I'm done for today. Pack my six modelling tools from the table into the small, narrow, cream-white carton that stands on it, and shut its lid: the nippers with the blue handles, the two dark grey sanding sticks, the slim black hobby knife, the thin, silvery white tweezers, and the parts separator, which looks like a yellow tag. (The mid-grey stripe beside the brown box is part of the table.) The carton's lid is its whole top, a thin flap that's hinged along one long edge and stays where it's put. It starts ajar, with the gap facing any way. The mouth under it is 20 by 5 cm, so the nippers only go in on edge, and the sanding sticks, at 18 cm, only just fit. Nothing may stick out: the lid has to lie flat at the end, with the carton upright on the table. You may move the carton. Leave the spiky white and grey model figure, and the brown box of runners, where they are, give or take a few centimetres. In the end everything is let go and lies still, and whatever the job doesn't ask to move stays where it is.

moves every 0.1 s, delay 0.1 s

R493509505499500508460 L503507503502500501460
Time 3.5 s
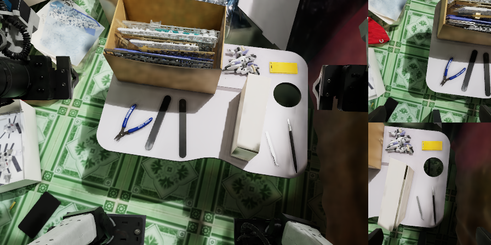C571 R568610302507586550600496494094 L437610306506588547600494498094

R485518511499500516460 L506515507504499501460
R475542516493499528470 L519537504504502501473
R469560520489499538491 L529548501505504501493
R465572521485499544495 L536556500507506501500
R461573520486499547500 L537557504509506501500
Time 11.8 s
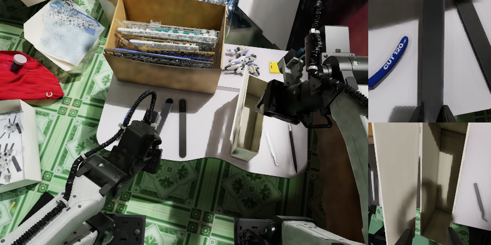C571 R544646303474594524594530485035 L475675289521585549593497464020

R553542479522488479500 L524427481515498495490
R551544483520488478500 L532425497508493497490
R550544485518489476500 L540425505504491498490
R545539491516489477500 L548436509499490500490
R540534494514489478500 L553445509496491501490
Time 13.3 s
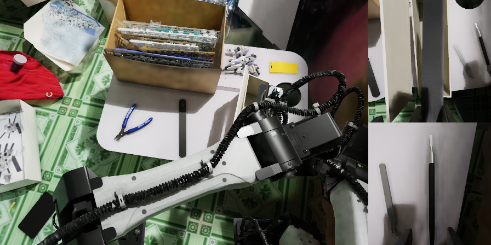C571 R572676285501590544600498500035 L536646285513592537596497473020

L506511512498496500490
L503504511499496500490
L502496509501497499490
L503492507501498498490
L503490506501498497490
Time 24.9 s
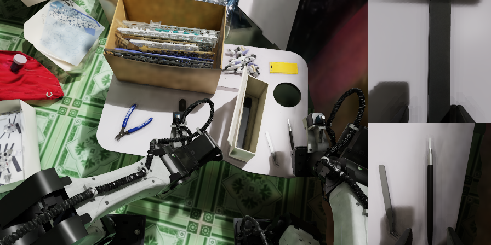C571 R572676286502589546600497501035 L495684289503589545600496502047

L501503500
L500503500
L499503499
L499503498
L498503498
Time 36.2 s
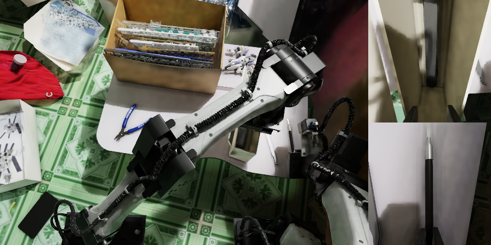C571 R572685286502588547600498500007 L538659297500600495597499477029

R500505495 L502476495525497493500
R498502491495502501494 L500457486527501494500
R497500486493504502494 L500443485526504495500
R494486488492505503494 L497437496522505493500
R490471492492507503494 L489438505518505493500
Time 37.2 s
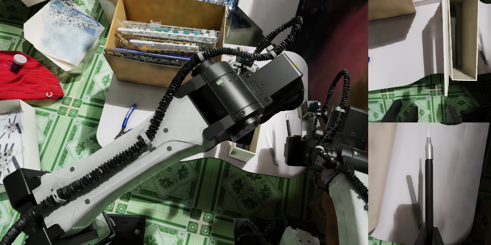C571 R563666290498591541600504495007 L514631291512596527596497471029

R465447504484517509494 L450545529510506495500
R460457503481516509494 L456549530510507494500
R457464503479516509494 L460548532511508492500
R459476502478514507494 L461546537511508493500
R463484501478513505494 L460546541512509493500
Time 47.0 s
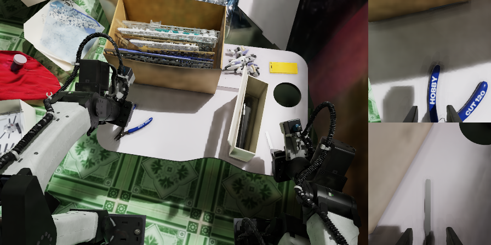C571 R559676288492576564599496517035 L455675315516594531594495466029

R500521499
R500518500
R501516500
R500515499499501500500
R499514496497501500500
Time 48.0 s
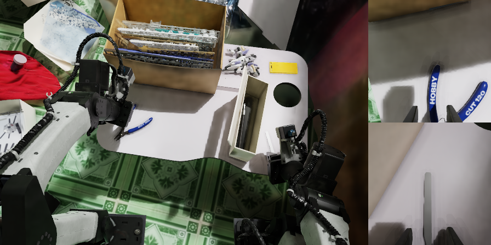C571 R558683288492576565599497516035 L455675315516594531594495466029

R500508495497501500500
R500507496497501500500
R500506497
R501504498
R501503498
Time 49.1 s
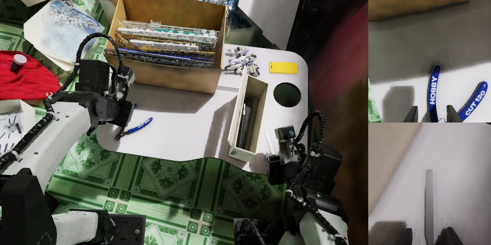C571 R558685287492576564599497516035 L455675315516594531594495466029

R500502498
R500502498
R500502498
R500502498
R500502498
R500502498
R500502498499500500465
R500502498499500500465
R500501498499500500485
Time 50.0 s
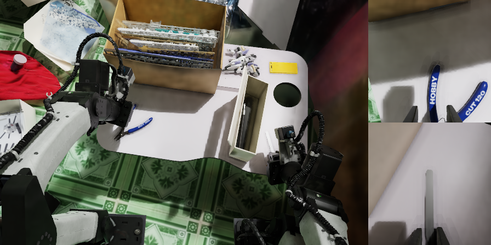C571 R558685288492576564599497516012 L455675315516594531594495466029

R500501498499500500492
R501501498499500500492
R500501498499500500492
R501500494496502501492
R501498490494504502492
R501483490494508502492
R499472489493511503492
R495454493495516505492
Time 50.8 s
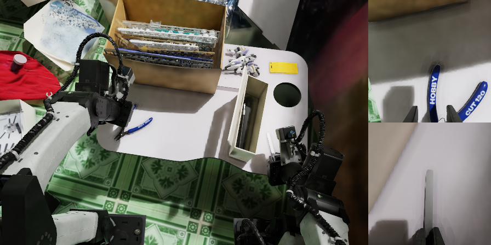C571 R558684285494579561599498512009 L455675315516594531594495466029

R490440500498519507492
R488432507498521509492
R489433510496523510492
R486439516493523511492
R482447520489521511492
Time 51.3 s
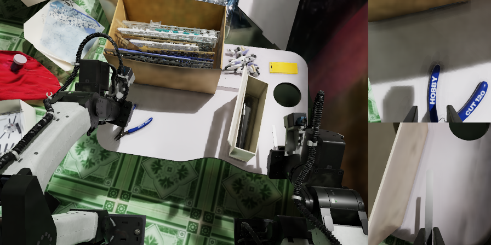C571 R553662287500582558600503495008 L455675315516594531594495466029

R474459523486518512492
R469465525485517513492
R466476523485514513492
R465484521485512512492
R472488519491508509492
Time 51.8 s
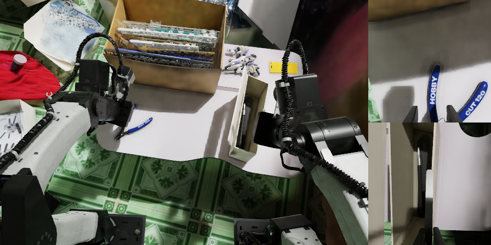C571 R543652296499593536597510477008 L455675315516594531594495466029

R477489518496504507492
R485488512500502506492
R488487509502501506492
R490487507503500506492
R490487507503500505492
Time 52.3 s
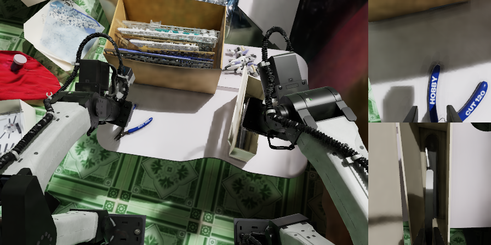C571 R539652300499596529595510472008 L455675315516594531594495466029

R490487507503499505492
R490487507503499505492
R491490506502499505492
R494494503501500504492
R496498501
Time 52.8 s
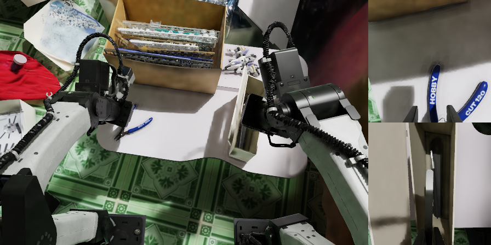C571 R537649301496595531595513472008 L455675315516594531594495466029

hold
hold
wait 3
R499502501499498501492
R496505502498496502492
R497511503496494503492
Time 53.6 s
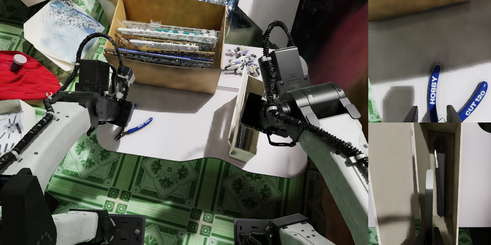C571 R536649302494595530595515472008 L455675315516594531594495466029

R499516503494494504492
R500519502493493504492
R503521502492494504492
R503521501490494504492
R504522501489494504492
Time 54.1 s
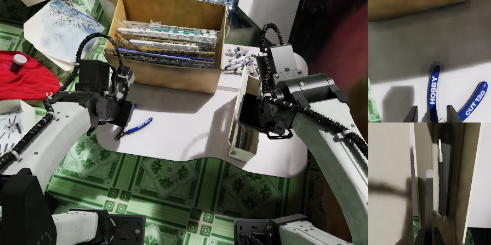C571 R535656302489598519595516475008 L455675315516594531594495466029

R504520505490495504492
R504518508491496504492
R504517508494497503492
R504517506497498502492
R505514500498499501492
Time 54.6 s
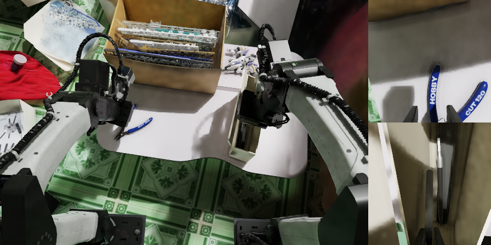C571 R536664305485599506596516476008 L455675315516594531594495466029

R505512498498500500492
R506511496
R505510496
R505509496
R505509496
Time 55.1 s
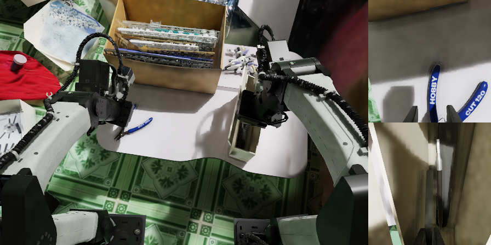C571 R536665305485599505596516475008 L455675315516594531594495466029

R505508496
R505508496
R505507496
R503505497
R501502499
hold
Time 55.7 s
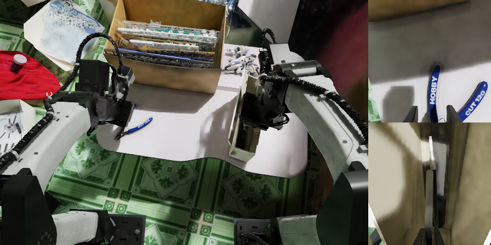C571 R537667304485599503596516475008 L455675315516594531594495466029

hold
hold
hold
R501500499500501500514
R501500498499501499508
R502496499501502498506
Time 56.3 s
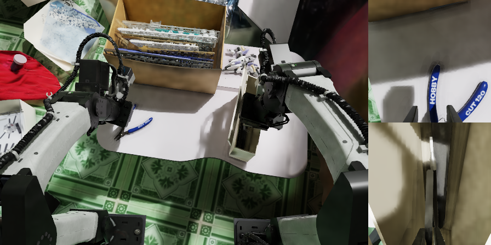C571 R537667304485599504596516475014 L455675315516594531594495466029

R503492500503503497500
R504481497508505494500
R505468494513507492500
R508456497516512490500
R510451503516515488500
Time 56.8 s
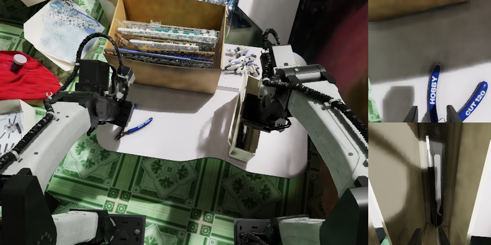C571 R538663303487599510595515473017 L455675315516594531594495466029

R519459518509526486500
R526463533504535484500
R533471548502544482500
R538482551499548481500
R541496550498551479500
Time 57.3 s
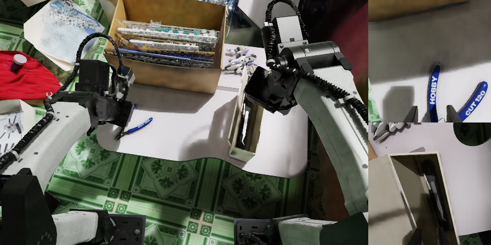C571 R543650317506598521584507446017 L455675315516594531594495466029

R544501549499552478500
R548511548501552476500
R550517546502552474500
R549528542504549473500
R547534538505547471500
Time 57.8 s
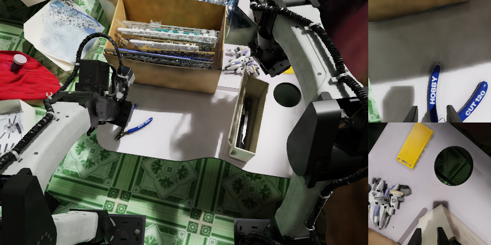C571 R555658342534594507540492409017 L455675315516594531594495466029

R542536528507541472500
R537534523508535474500
R527523512506524480500
R518512509505516486500
R513499501502509490500
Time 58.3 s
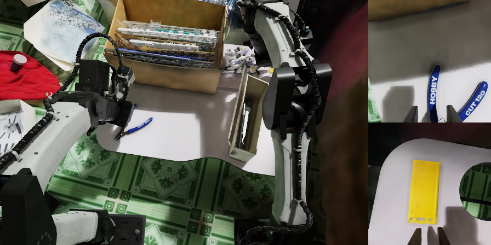C571 R565677356553584494498494400017 L455675315516594531594495466029

R511492497501506491500
R511490494499504492500
R511491493498503492500
R511492493498502492500
R510492493498502492500
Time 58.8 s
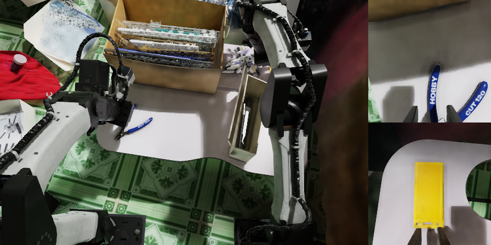C571 R566678357555583494493497400017 L455675315516594531594495466029

R509494494498502493500
R507495495498501495500
R504497497499500497500
R502500498
hold
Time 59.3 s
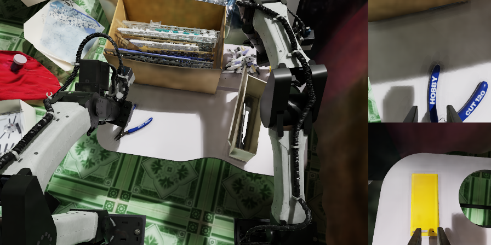C571 R569676356560580492491497400017 L455675315516594531594495466029

hold
R499502499
hold
hold
R499499502
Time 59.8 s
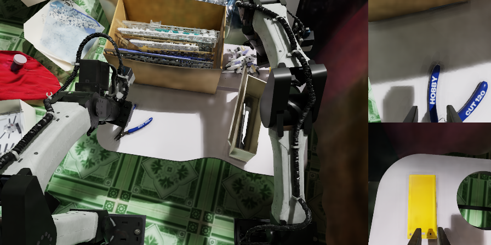C571 R569677355560579491491495400017 L455675315516594531594495466029

R499498503
R499498503
R499498503
R499498503
R499497503
R499498502
R499498502
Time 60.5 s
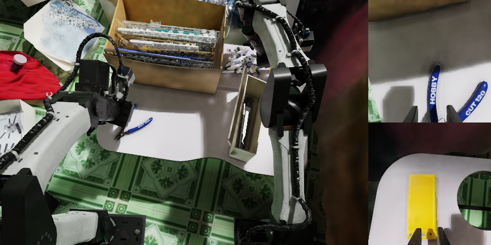C571 R569677355560579491491495400017 L455675315516594531594495466029

R499498502
R499498501
R499498501
R499498501501500501540
R499498501501500501540
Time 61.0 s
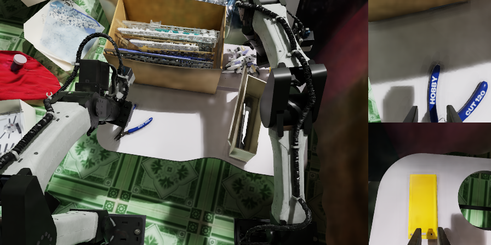C571 R569677356560579491491496400025 L455675315516594531594495466029

R499498501501500501528
R499497500500500500507
R499498500
R500498500
R500498500
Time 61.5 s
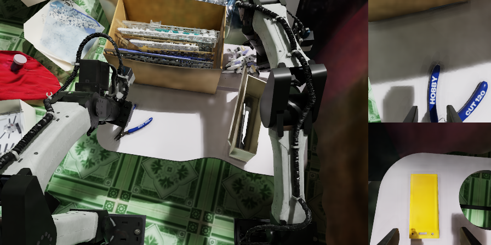C571 R569677356560579492491496400062 L455675315516594531594495466029

hold
R500501501
R500504501500500500500
R500511504
R500520505499500500500
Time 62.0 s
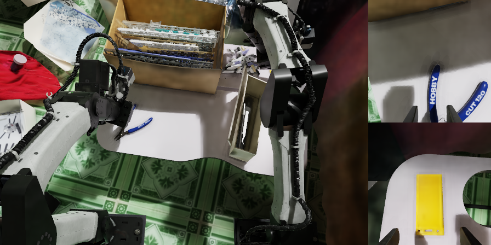C571 R569675358560580494491499400062 L455675315516594531594495466029

R500525506
R500534503
R500537502497500500500
R500535501497500500500
R500533498497500500500
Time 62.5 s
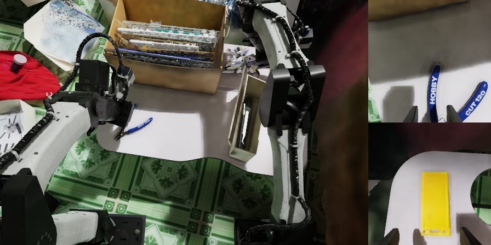C571 R568677360560580496491501400062 L455675315516594531594495466029

R501533497496500500500
R501531494495500500500
R501526495495500500500
R501525494494500499500
R501523495495500499500
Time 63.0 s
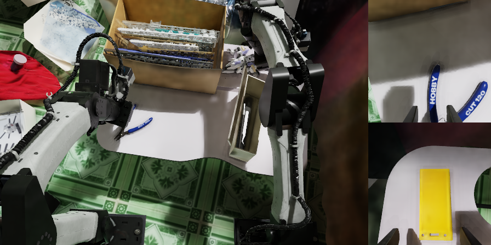C571 R568680359560580496491501400062 L455675315516594531594495466029

R501523495495500499500
R501522495495500499500
R501522495495500499500
R501520495496500499500
R501513497
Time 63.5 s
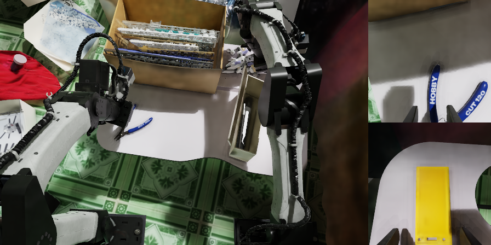C571 R568684358560580493491498400062 L455675315516594531594495466029

R501506499
R500506499
R500506499
R500505499499500501468
R500505499499500501468
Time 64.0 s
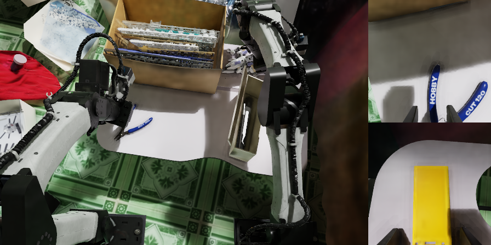C571 R569685358561579493492497400055 L455675315516594531594495466029

R499505498499500501482
R499506498499500501492
R499505498499500501492
R499505498499500501492
R497501495496499503490
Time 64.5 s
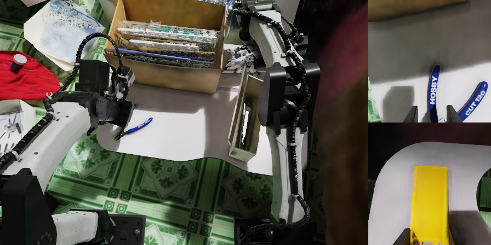C571 R569685358561579493492497400038 L455675315516594531594495466029

R496497491493498504490
R493482487491494508490
R489467482490491511490
R482447472488483516490
R476428463488476521490
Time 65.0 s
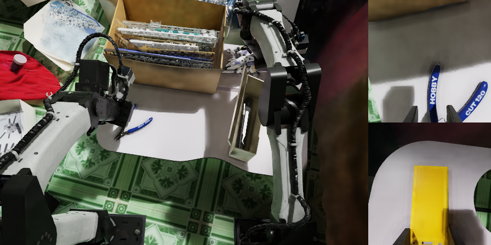C571 R568684356559581491497491400038 L455675315516594531594495466029

R468413457491469524490
R465406458495465524490
R460414452496461524490
R456427447496457523490
R454442439495454522490
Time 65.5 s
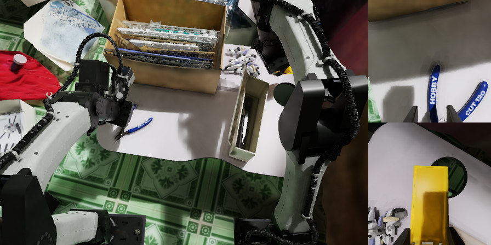C571 R559659340537593497534484407038 L455675315516594531594495466029

R451449436496452522490
R453458435497451522490
R455465435498452522490
R460476438498455521490
R463484443498458520490
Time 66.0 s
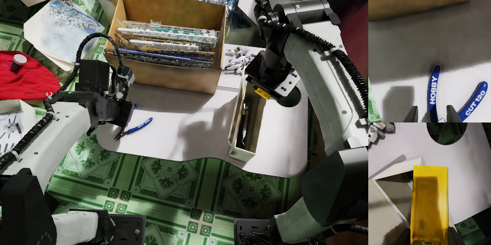C571 R544648316512599502579491440038 L455675315516594531594495466029

R474489457499469514490
R483490469500479509490
R489487482502488506490
R491485489503492504490
R492484492504495504490
